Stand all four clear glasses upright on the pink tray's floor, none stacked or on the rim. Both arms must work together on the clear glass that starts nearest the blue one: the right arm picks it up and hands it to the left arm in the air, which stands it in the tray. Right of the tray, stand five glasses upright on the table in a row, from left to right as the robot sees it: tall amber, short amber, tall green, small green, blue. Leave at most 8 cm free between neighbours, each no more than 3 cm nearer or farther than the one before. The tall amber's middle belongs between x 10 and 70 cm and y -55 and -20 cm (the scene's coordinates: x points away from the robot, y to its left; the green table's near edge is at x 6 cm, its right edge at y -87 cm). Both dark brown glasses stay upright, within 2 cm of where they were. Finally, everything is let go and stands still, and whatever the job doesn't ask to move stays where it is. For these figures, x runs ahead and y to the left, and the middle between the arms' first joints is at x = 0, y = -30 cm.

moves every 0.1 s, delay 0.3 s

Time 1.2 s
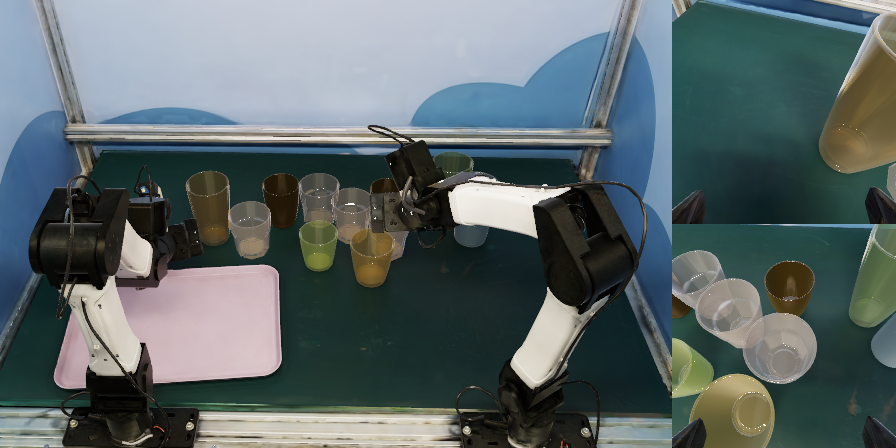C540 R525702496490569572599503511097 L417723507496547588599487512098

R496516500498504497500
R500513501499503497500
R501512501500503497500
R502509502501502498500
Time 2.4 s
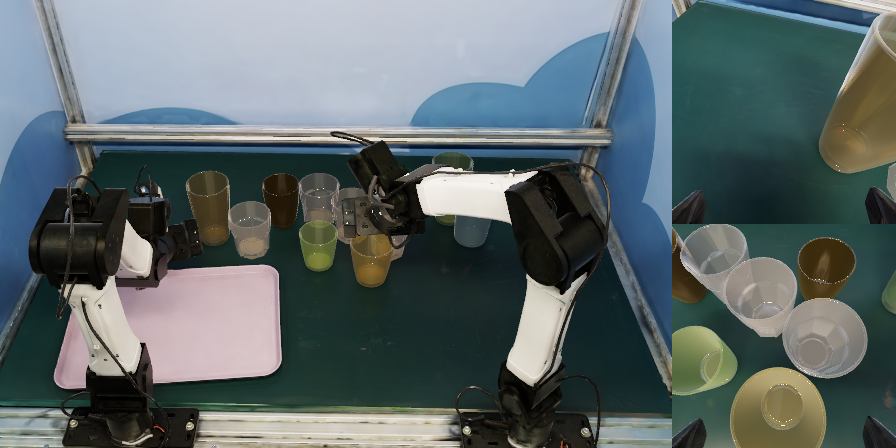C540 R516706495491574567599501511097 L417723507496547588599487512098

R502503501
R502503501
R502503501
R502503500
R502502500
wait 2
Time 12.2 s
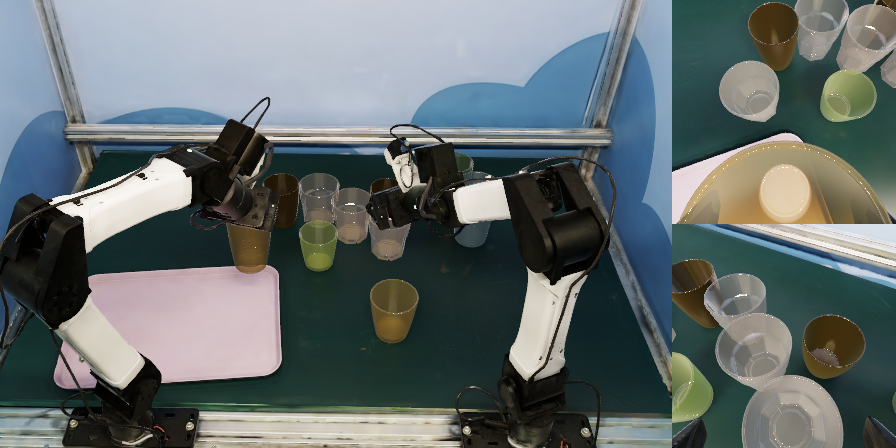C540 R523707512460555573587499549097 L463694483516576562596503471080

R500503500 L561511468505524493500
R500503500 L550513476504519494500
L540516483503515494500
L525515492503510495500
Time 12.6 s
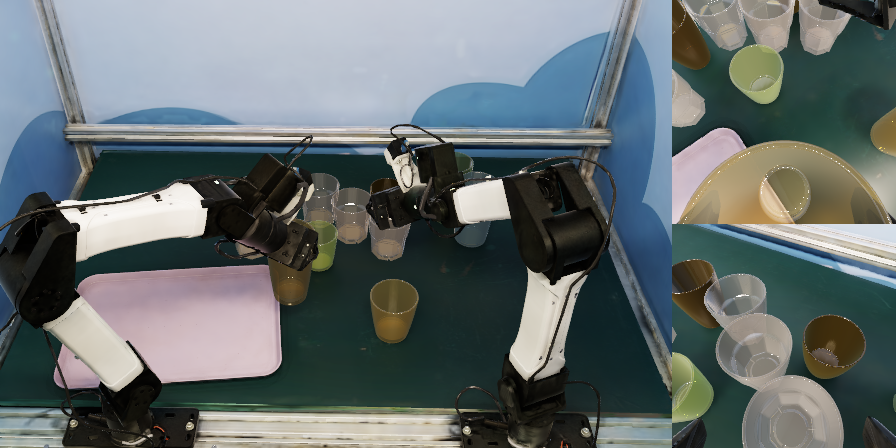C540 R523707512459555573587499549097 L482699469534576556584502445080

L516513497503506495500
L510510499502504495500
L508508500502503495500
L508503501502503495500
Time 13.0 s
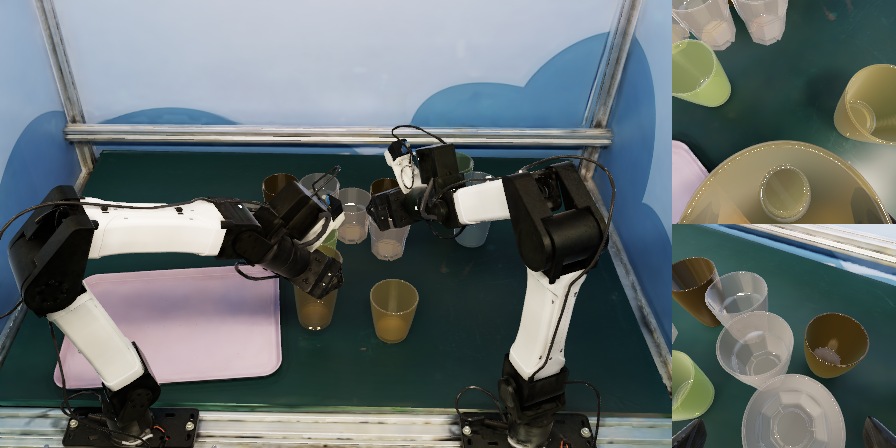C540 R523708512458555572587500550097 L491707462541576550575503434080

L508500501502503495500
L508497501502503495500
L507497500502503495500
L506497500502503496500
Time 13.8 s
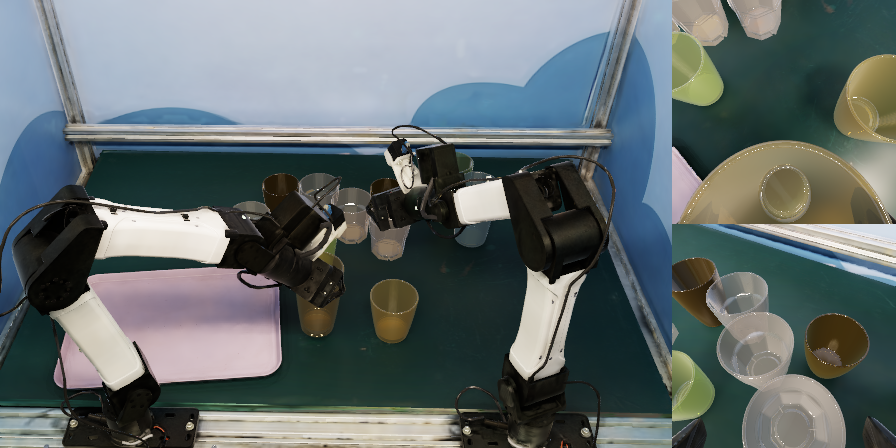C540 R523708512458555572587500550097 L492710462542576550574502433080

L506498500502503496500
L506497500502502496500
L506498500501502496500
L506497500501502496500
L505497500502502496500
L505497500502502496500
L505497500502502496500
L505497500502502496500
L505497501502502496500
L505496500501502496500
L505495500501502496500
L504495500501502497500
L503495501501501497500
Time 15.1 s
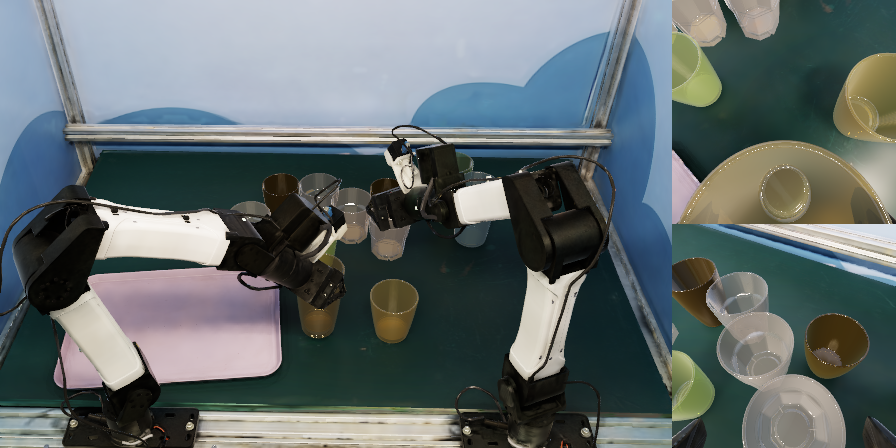C540 R523708512458555572587500550097 L492711461543575550574502433080

L502495501501501497500
L502495501501501497500
L502496500
L502496500
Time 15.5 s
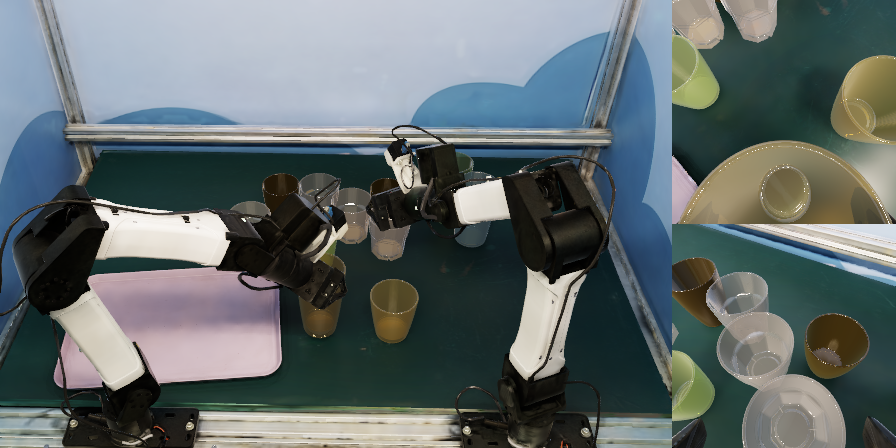C540 R523708512458555572587500550097 L493711461544575550574502432080

L502496501
L502495501
L502495501
R500502506502500500500 L503499501501501497500
R500504513504501501500 L504504502502501497500
R499518515503501501500 L503507501501501497500
R498528514 L502509501
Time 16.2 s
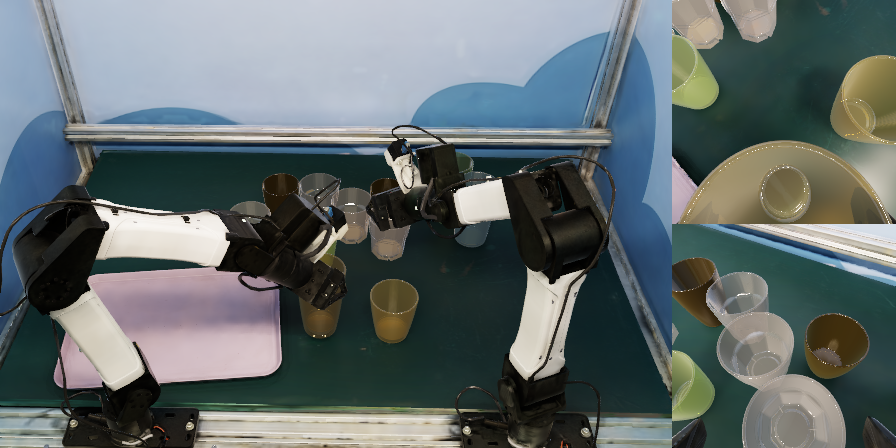C540 R523708512458555572587500550097 L493711461544575550574502432080

R497530510501500501500 L503506501500501498518
R497526507 L503503501500501498518
R497515506502500501494 L502501501500501499512
R497508506503500501494 L498504499499500501500
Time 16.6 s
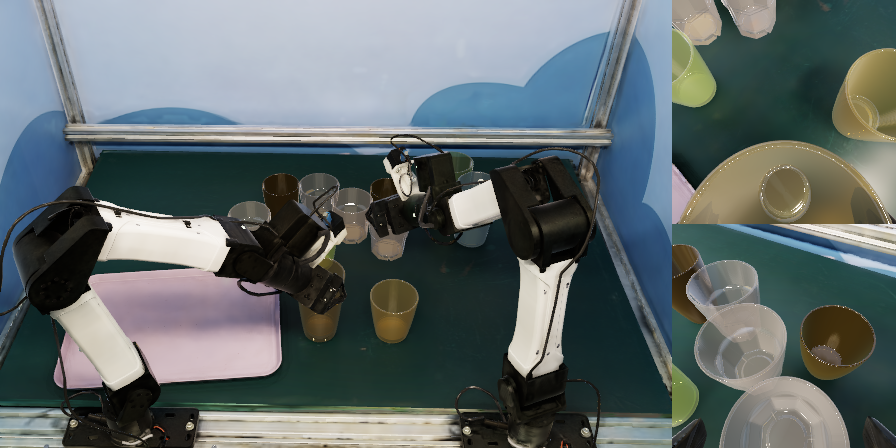C540 R523716515459556572587500549097 L493714461545574550573501432083

R497502505503500501489 L492503492499501502500
R498499503502500501489 L486500485499503503500
R499501500500500500489 L483492472501511499500
R500504498498500499489 L481483462503518496500
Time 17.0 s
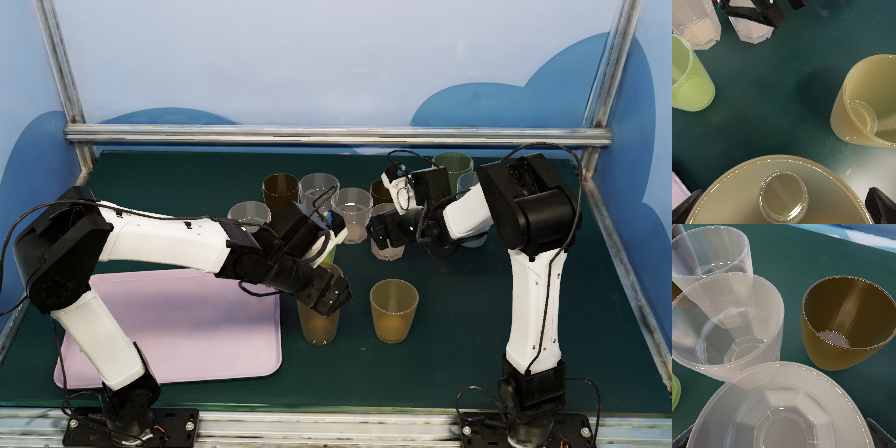C540 R523724516459557572587500549090 L494713462546573551573501432097

R500497495497499499494 L481481464505527492500
R500491492495499498494 L483483470507534489500
R497472488495497498494 L482485484508536487500
R495453486496494499504 L484481493510538485500
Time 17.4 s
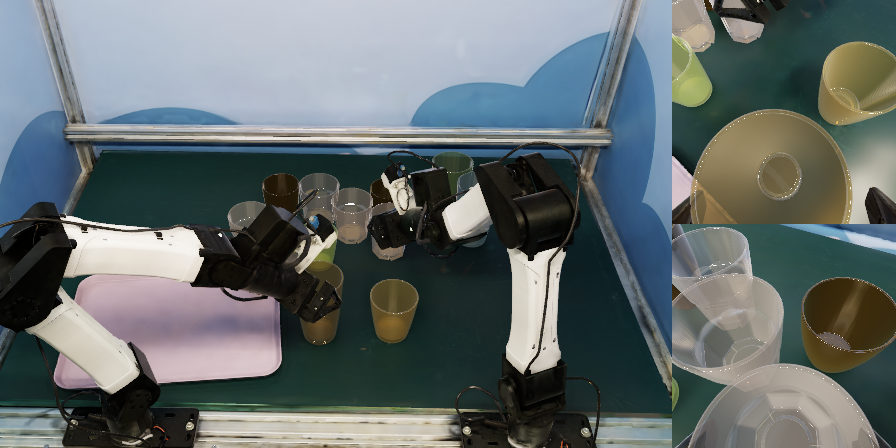C540 R523724517459556572587500549083 L489708455554569548566500425097

R488433482500487500500 L486471507511536482500
R481419479504480503500 L487465515511535481500
R475425470504472504500 L490461525509530482500
R472438463502466503500 L496452531509527481500
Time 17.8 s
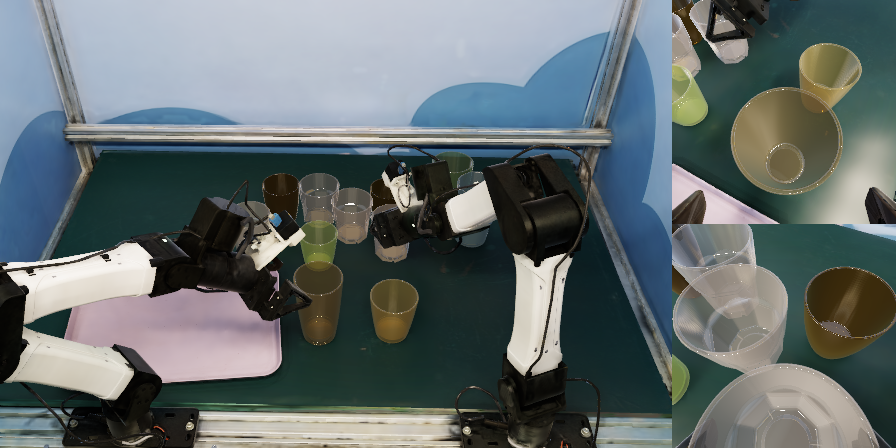C540 R523720513460562567586501551082 L479703455573558537547499412097

R471453457500463502500 L506456525508523484500
R469460454499461502500 L512465516507519487500
R467461451500460503500 L519477502504515490500
R466459449501459503500 L521484498502511493500
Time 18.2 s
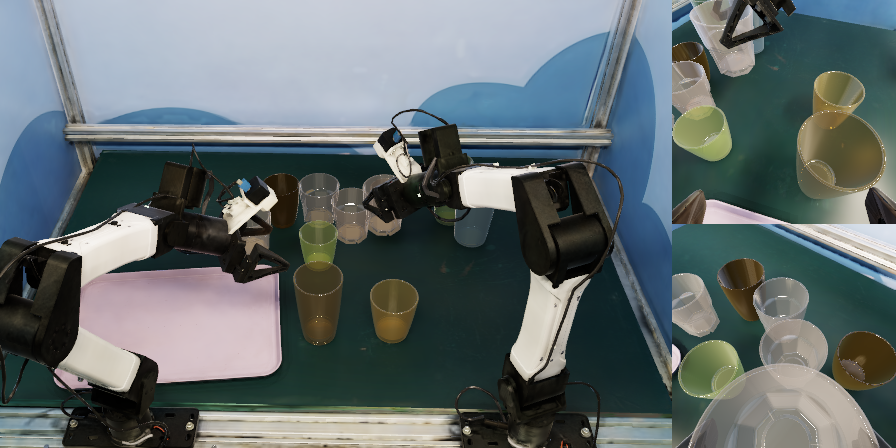C540 R518701509446558561575500566082 L473697467584547527532498405097

R464459447501459504500 L520488494501509495500
R462463444500459504500 L518489495501507495500
R460471442498461504500 L511490497500505496500
R462478442497463503500 L506491498499503496500
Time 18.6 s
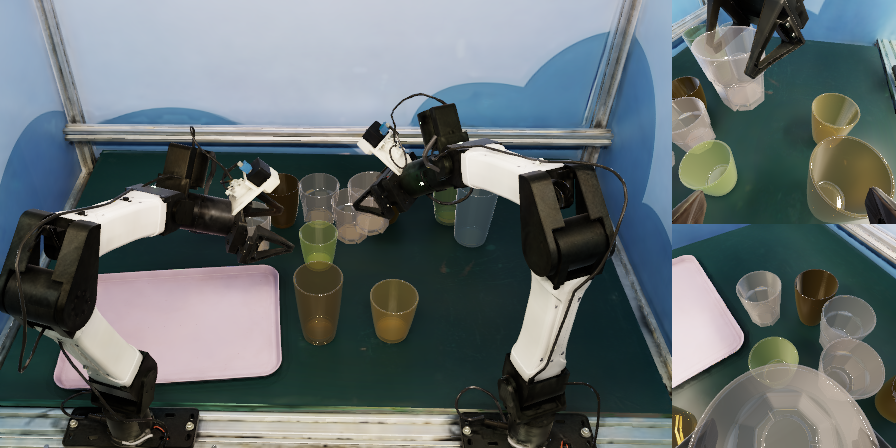C540 R509691498427558536545500589082 L478691473590539518519500402097

R468482448496469502500 L503492498499503497500
R473481455497473503500 L503492498499503497500
R481483464497479503500 L503492497499503497500
R486486470496483503500 L503492497499503497500
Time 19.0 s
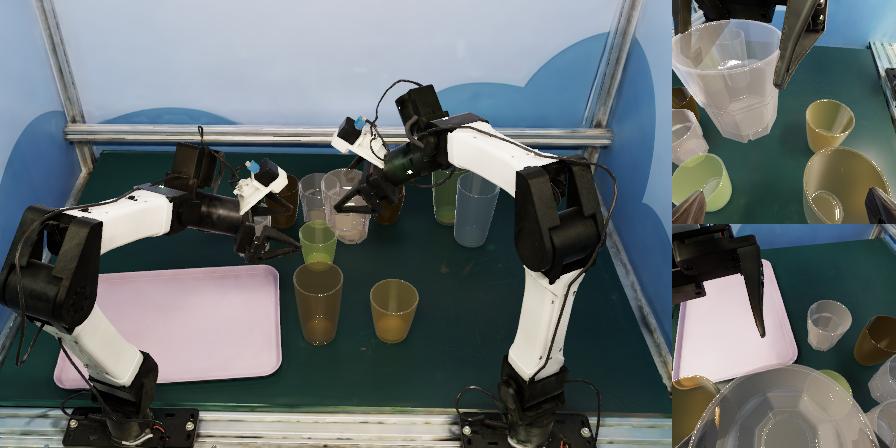C540 R497683485418557510511498599082 L481690472591537516517501401097

R490488476496487503500 L503492497499503497500
R492488480496490503500 L503492497499503497500
R494488483496492503500 L503492497499503497500
R495488485496494503500 L503493497499503497500
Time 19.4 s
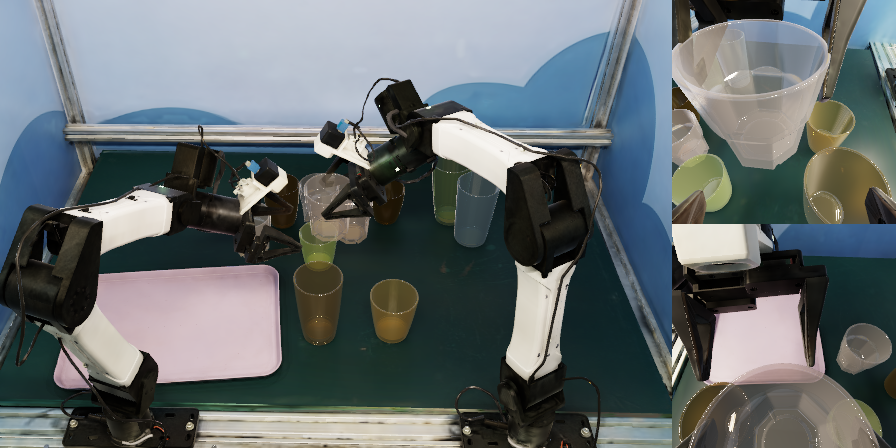C540 R491681479418557496493497600082 L481690472591537516517501401097

R495488486496494503500 L502495498
R495489487496495503500 L501498498
R495489487496495504500
R496489487496495504500
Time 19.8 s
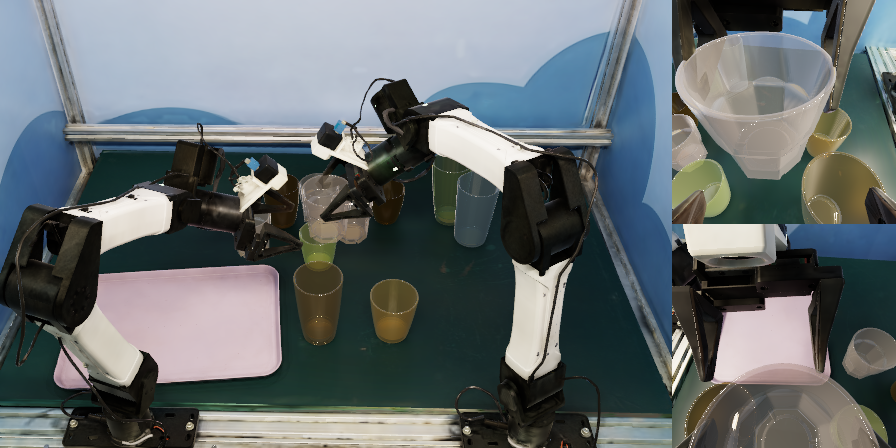C540 R490680477419558493490497599082 L481689472592536514515500401097

R496489487496495504500
R496489487496496504500
R496489487495496503500
R496489487495496503500
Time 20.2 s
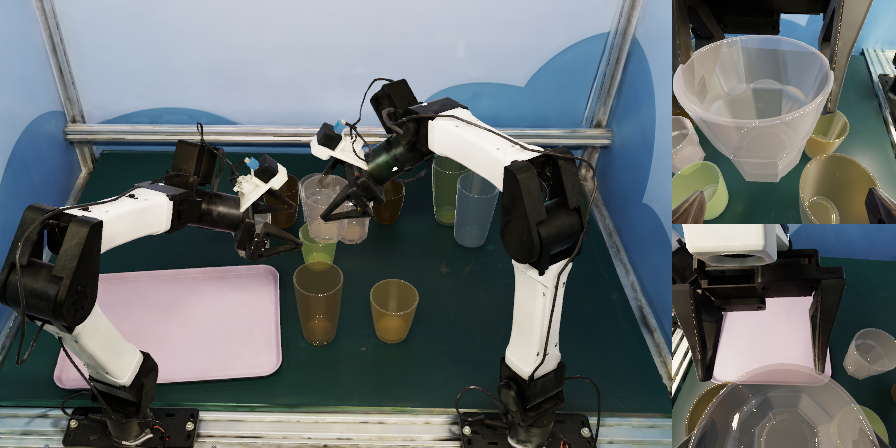C540 R490680477419558493489497599082 L481689472593535513515500401097

R496489487495496503500
R496489488496496504500
R496489488496496504500
R496490489496496503500
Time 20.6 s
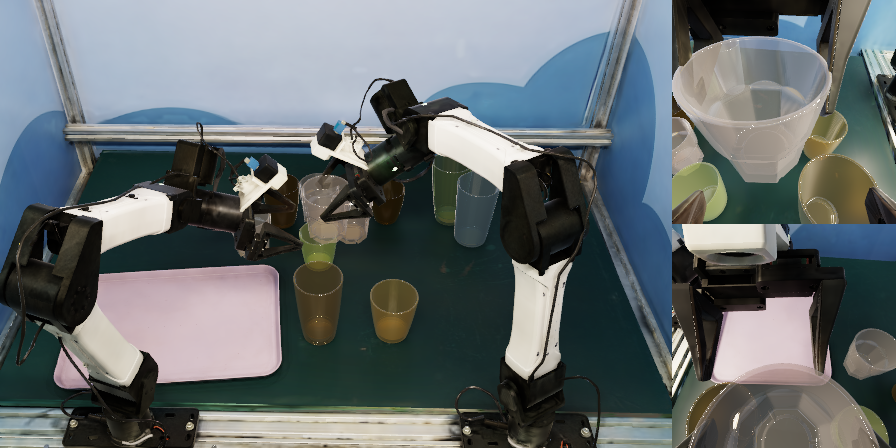C540 R490680477419558492489497599082 L481688471593535513514500401097

R496491490497497503500
R497491491497497503500
R497492491497497502500
R497492492497497502500
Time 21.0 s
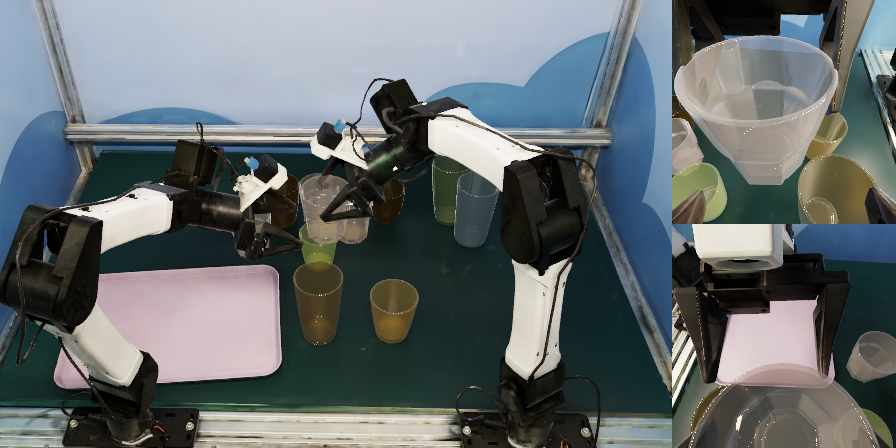C540 R490680476418557491488499599082 L481688471593535513514500401097

R497492492497497502500
R497493492497497502500
R497494492497497502500
R497494492497497502500
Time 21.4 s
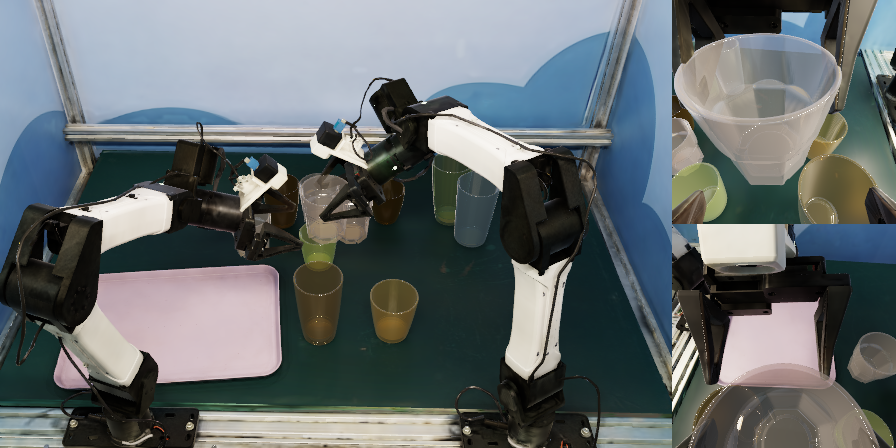C540 R490679476418557491488499599082 L481688471593535513514500401097

R498494493498498502500
R498495494498498502500
R498495494499498502500
R498495494499498502500
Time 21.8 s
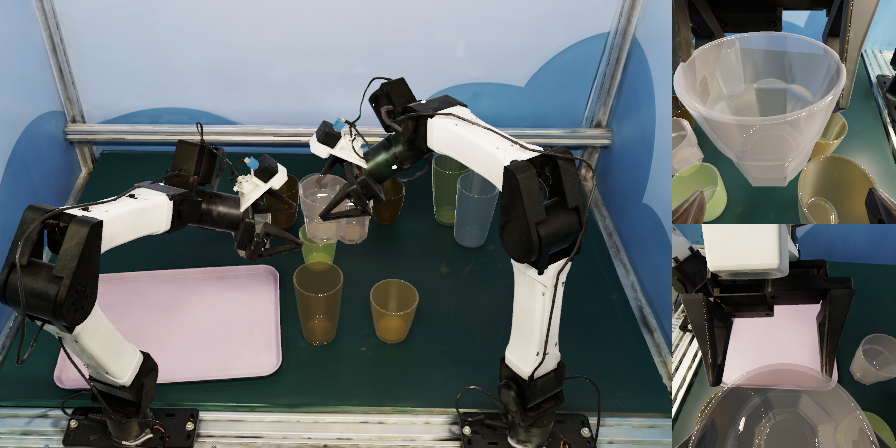C540 R489679476418556489487500599082 L481688471593535513514500401097

R498495495 L507500506501498500500
R499495495 L514499513501497500500
R499495495 L523500515501497500500
R498495495 L529500516502497500500
R498495495 L527500514503497500500
R499495495 L523499513503497500500
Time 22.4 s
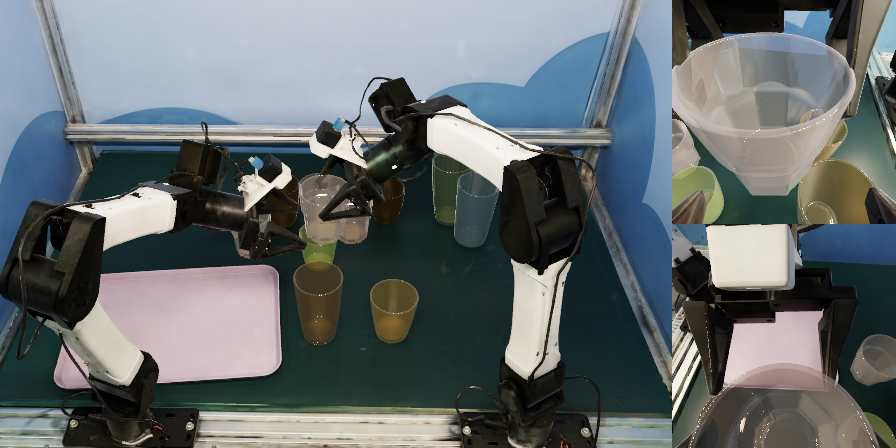C540 R489679475418556489487500599082 L484689472593535512513498401097

R499495495 L516497512504497500500
R499495495 L512496510504497500500
R499495495 L507496508503497500494
R499495495 L504497507503497500494
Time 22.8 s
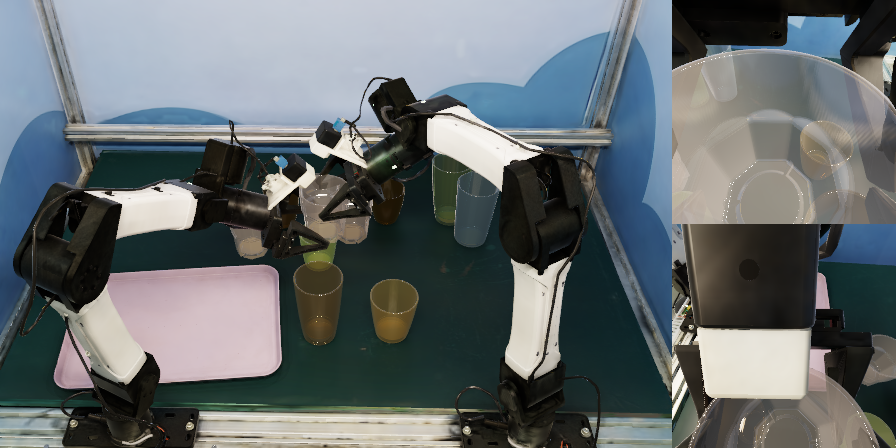C540 R489679475418556489487500599082 L493690474593535510512496401097

R499496495 L502498507503497500489
R499496496 L501499506503497500489
R499497497 L501499505503497500489
R500497498 L501499505503498501489
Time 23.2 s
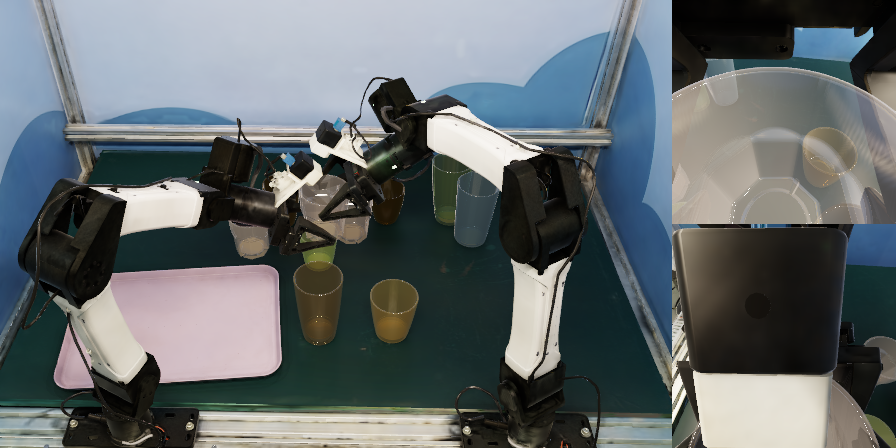C540 R489679475418555488486500599082 L495690474593535510512497401090

R500497498 L501499505503498501489
R500497499 L501499504503498501489
R500498499 L501499504503498501489
R500498499 L501499504503498501494
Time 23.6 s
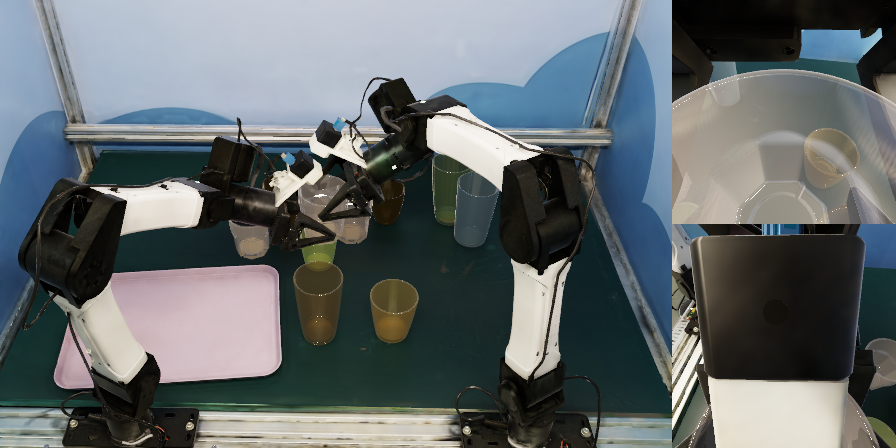C540 R489678475417555487485501599083 L495689475593535511513497401074

R500497499 L501499504503498501494
R500498499 L501499504503498501494
R500498499 L501499504503498501504
R500498499 L500499504502498500500
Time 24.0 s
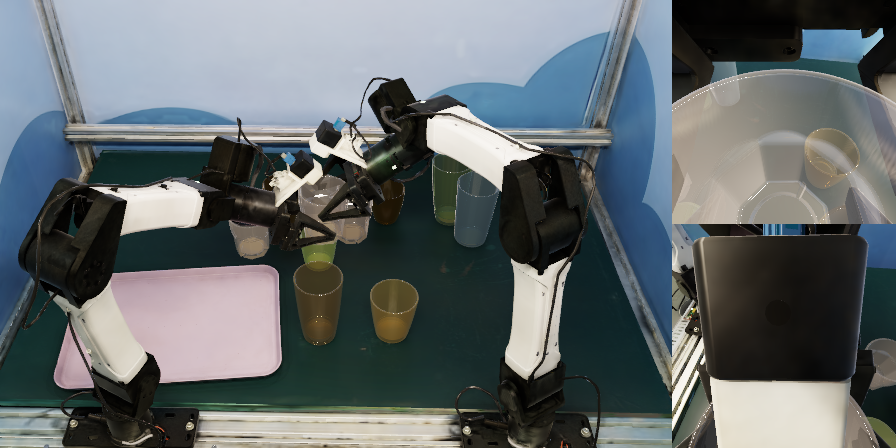C540 R489678474417555487485501599083 L495689475593535511513497401073

R499497499 L500499503
R499497499 L500499503
R499497499 L500499503
R499497499 L500499503
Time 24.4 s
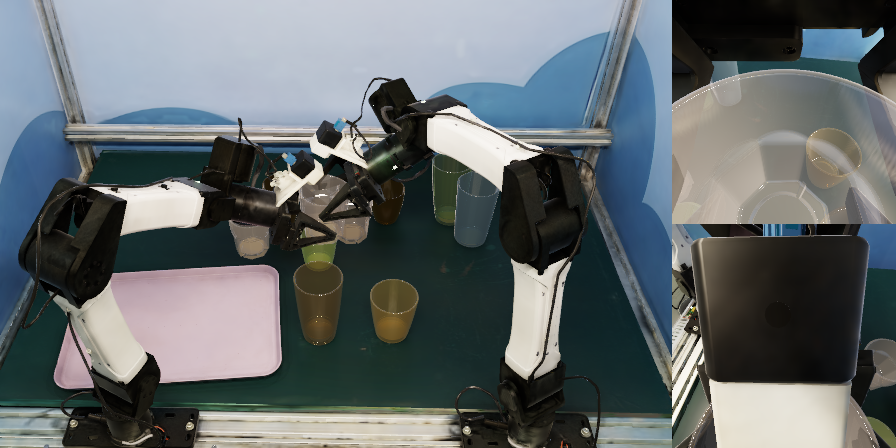C540 R489678475417555487485500599083 L495690475593535512513498401073

R499497499 L500499503
R499497499 L500499503
R499497499 L500499503
R499498499 L500499502
R499498498
R499498498
R499499499
R499498498499501500516
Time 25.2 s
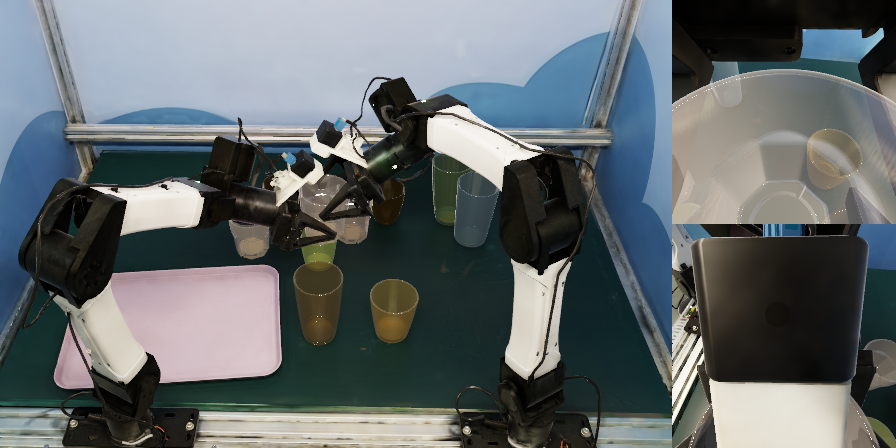C540 R489678475417555488485500599083 L495689475593535512513498401073

R499498498499501500516
R501499496499499500511
R503500496499499499500 L499501497
R512498497 L499502496
R521497496498498498500 L499502496
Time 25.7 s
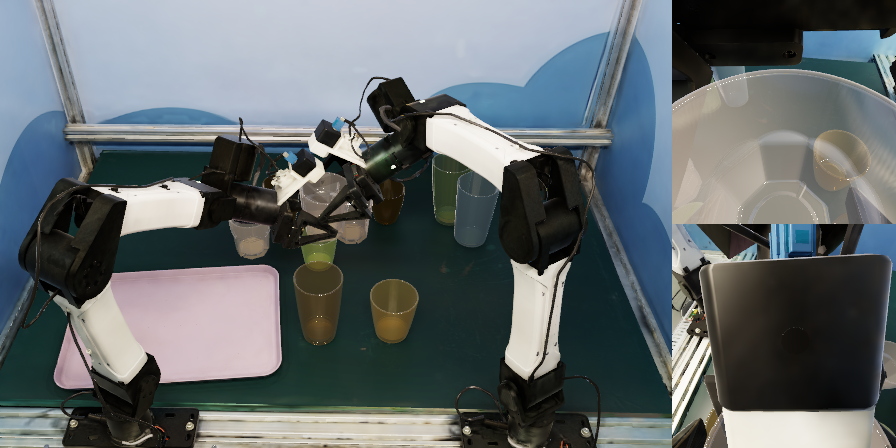C540 R488678474417554487485501599097 L496689477592535515516501401073

R532491499 L499504494498503501500
R541486502499499499500 L498505492498504501500
R541486504 L489505491498504501500
R538490502498500499500 L481506488497505501500
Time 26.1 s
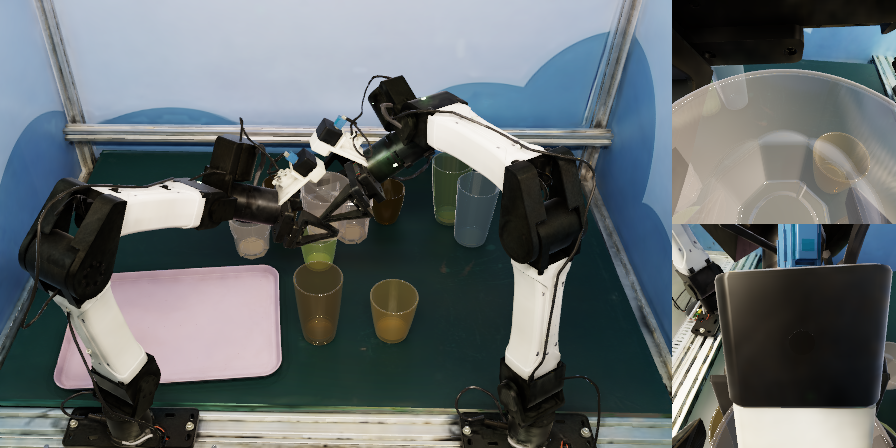C540 R490676473417554485483501599097 L496689476593534515515501401073

R529493500 L464506492499503500500
R523498501497499498500 L452505494500500498500
R517503501497499497500 L441513498502494498500
R515507502497500497500 L437522501502490497500
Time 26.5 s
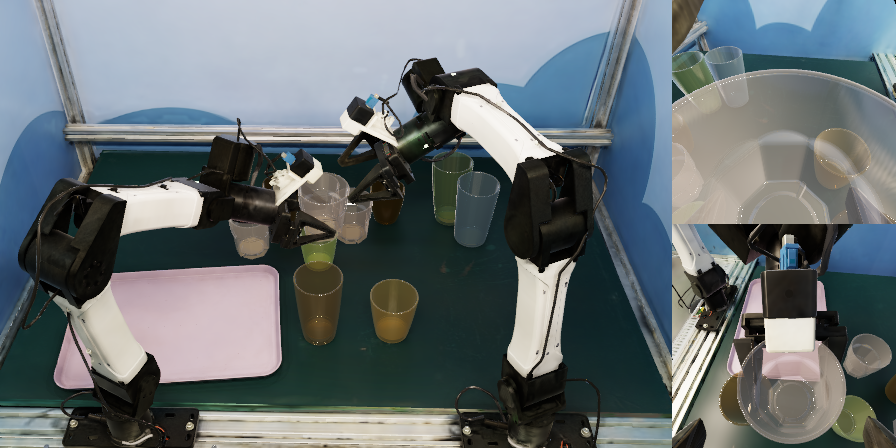C540 R501668476416553488485498599097 L493689477592535515515502401073

R511510502496500497500 L440536502502486497500
R509511502496500497500 L444541504504483497500
R506511502497500498500 L455545501505484497500
R506511501497500498500 L462545500505484497500
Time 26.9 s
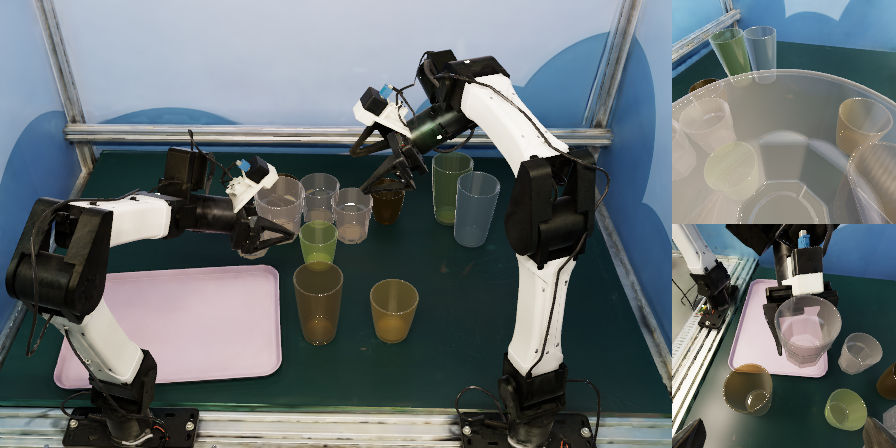C540 R505664477416553489485497599097 L474696481589535529530502405073

R506511502497501498500 L475541501504488498500
R506511502497501498500 L483539500502491498500
R506511502497501497500 L491527501502495498500
R506511502497501497500 L494520501503497499500
